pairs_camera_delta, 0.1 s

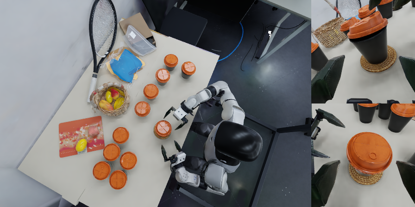R 83 108 836, -65 70 30, -68 -71 19, 81. L 76 225 843, -37 -85 37, 87 -18 45, 78. Camera 955, 0 -27 -96

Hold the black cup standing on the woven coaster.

R: position x=-5 y=-6 z=-13 rotation rx=+3.0 ry=+3.6 rz=-3.8 grip=+1 | L: position x=+1 y=+1 z=+8 rotation rx=+1.8 ry=+7.2 rz=-2.5 grip=+1
